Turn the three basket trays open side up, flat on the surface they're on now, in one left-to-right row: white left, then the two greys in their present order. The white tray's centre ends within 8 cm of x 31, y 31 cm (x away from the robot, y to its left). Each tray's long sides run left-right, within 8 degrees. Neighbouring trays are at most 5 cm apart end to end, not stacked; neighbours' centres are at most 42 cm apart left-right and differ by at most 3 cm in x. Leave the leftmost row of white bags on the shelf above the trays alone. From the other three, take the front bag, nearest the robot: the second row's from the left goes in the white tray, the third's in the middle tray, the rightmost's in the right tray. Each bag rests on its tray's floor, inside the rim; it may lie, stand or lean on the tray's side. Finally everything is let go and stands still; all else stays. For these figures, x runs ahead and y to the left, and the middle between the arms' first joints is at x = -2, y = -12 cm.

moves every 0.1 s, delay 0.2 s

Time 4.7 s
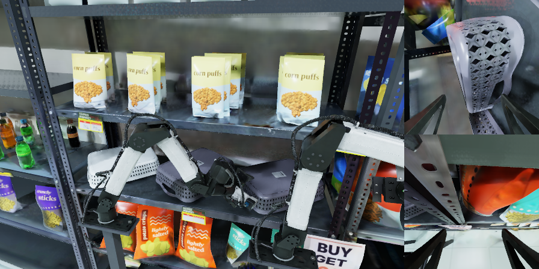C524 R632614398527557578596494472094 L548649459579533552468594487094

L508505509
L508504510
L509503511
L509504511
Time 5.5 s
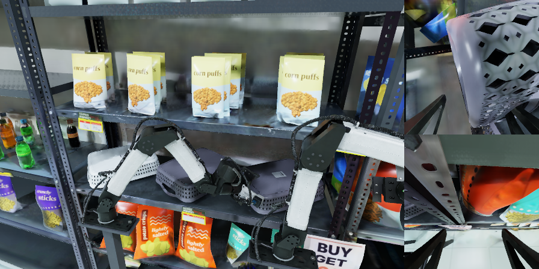C524 R632614398527557578596494472094 L555650463579531553470595488094

L497504504502500497482
L495495504502500495460
L493485504503499491466
L492475503504499488460
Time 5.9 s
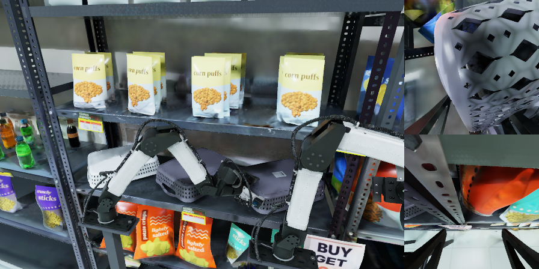C524 R632614398527557578596494472094 L555652463580530553472595489064

L487479502505499491460
L488480502504499493460
L492477502504499493460
L493479501503499495460
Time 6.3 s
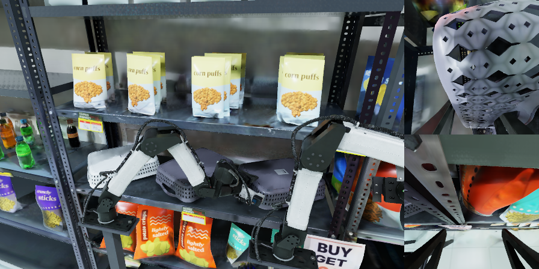C524 R632614398527557578596494472094 L555647463583519553483598492056

L494481501503499495460
L493485502502499497460
L492488502502499499460
L492489502501499499460
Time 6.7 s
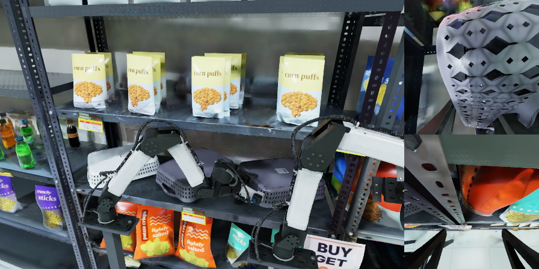C524 R632614398527557578596494472094 L555644463583515553486599493053

L492490501
L493490501
L496491502
L498493502
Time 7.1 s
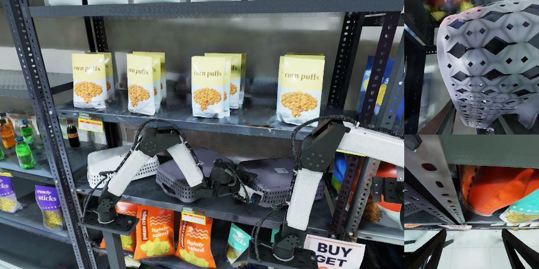C524 R632614398527557578596494472094 L554644463583514553487599494052

L499495502
L499497502
L499498502
L500498502
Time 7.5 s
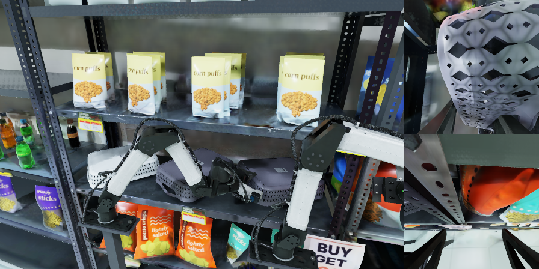C524 R632614398527557578596494472094 L553642463584513553487599495052

L500499502
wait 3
L500498501495498497490
L500495500491497493490
L502490497482496487490
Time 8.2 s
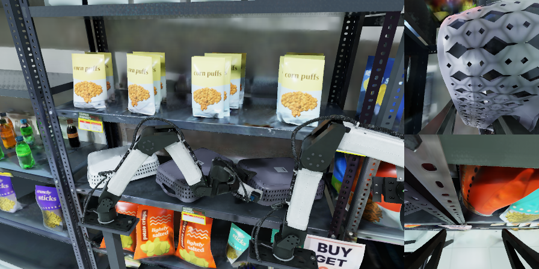C524 R632614398527557578596494472094 L553641463584513553488599495051

L504485494474496482490
L507476491464496475490
L509467489458495469490
L511462486451496463490
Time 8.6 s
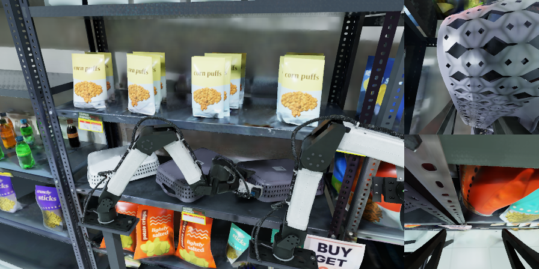C524 R632614398527557578596494472094 L552640464582514556496598480051

L513460483447496460490
L513466481444497459490
L512471480442497459490
L513477481441498458490
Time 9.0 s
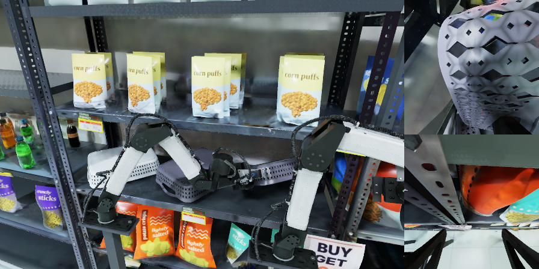C524 R632614398527557578596494472094 L550634466580515557526578443050

L514481481441498457490
L514498480440498459490
L515513477440499462490
L514519476440500462490
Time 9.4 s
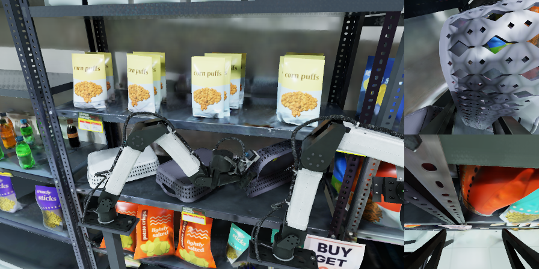C524 R632614398527557578596494472094 L549632465581516557552527419050

L513524478440500462490
L511528478440500463490
L509527478440500462490
L508527476440500462490
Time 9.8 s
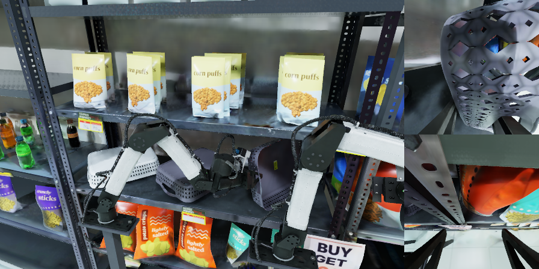C524 R632614398527557578596494472094 L550641461582521552556458429050

L507531474440502464490
L507531474443503467490
L506531474446503471490
L505530477456503476490
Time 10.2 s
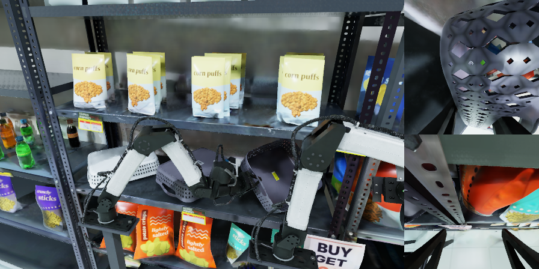C524 R632614398527557578596494472094 L551649457585521548541417463050

L504530480464503480490
L504532483477504486490
L504534485487504491490
L504523485493505493490
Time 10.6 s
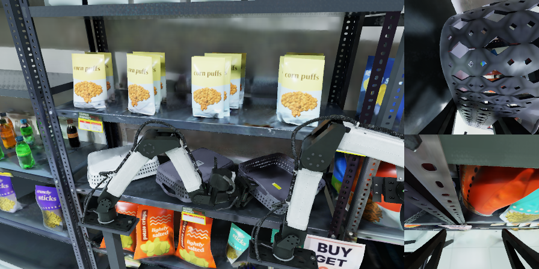C524 R632614398527557578596494472094 L551657453588521543521402504050

L505512485496506494490
L504508485498506496519
L504506486498506496519
L502506485498505496517
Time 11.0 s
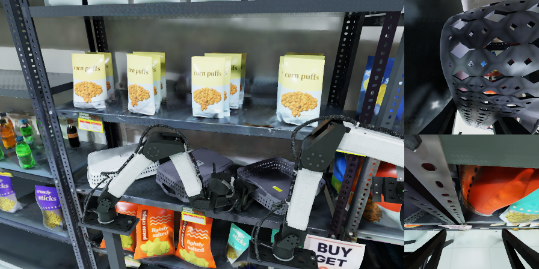C524 R632614398527557578596494472094 L552659453589518542516402509051

L500510485498505498500
L496514482498505500500
L492515479497505501500
L488518477495504503500
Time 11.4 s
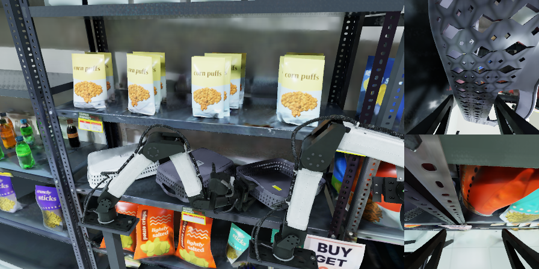C524 R632614398527557578596494472094 L552658452589516542514401509067

L486517477494504505500
L484508478494502503500
L483501480494501502500
L481498479496501501500
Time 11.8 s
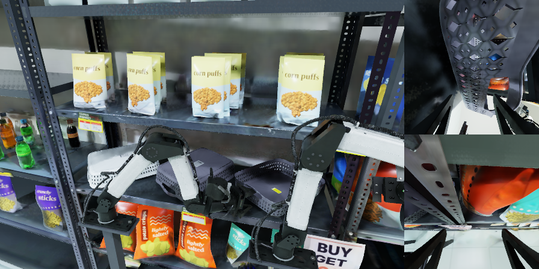C524 R632614398527557578596494472094 L547663447589522539519403512067

L479498477497501501500
L481504482498501502500
L485510486499502503500
L491513492499501503500
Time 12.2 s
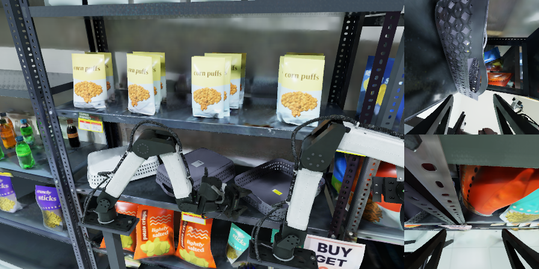C524 R632614398527557578596494472094 L541659440590523538519403514068

L495513494
L497509493
L498509493
L498509493
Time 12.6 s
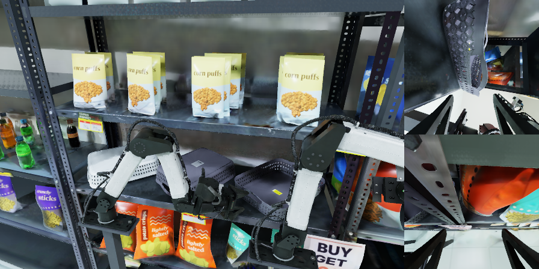C524 R632614398527557578596494472094 L539660440589524538520403514068

L498509492
L498509493
L499508496
L499506499
L500506500
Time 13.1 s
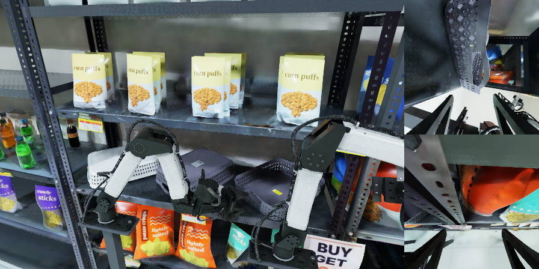C524 R632614398527557578596494472094 L539661439589525537521403515068

L499506500
L500506500
L500507500
L500507500
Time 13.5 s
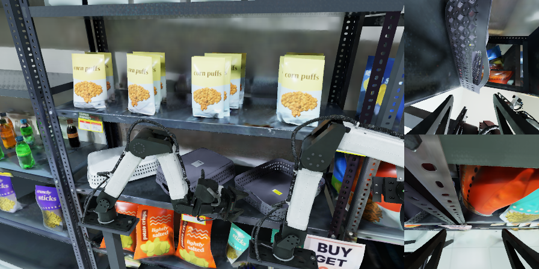C524 R632614398527557578596494472094 L539661438590525537520403515068

L500506500
L500503500
hold
hold
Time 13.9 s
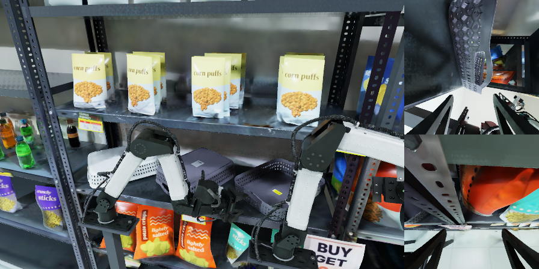C524 R632614398527557578596494472094 L538662438589525537521403515068

R496503499499500498500 L497503500502501505500
R492507499498499496500 L493506500505501509500
R480517500497499495500 L485502498507502515500
R470522499495499493500 L478495497510503520500
R456530500492499491460 L469480496510504522500
R450537501490499490460 L464471495509506522500
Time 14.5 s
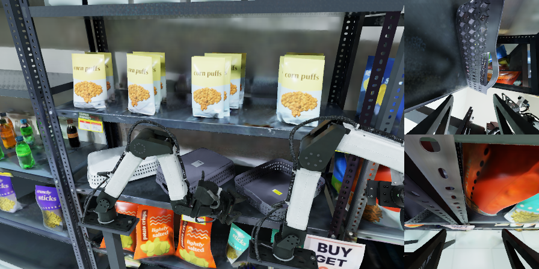C524 R628619399525556579596496473094 L535665439587532537529405513068

R443544509487497491471 L450477501504505524527
R442546514486494492491 L440488507501504526527
R442541523485489493495 L428501511495502526514
R444537530485485494500 L423508513491501524500
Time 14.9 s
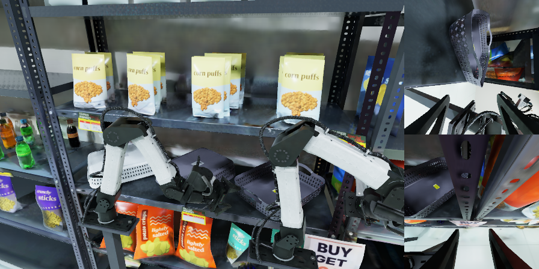C524 R609632402526560576596491474048 L525653438584541535542409507087

R446521540489480494500 L418513515486498521500
R449507545494479495500 L418515513483496518500
R449493545503481499500 L420516514482493514500
R447487545509484504500 L421517515483492512500
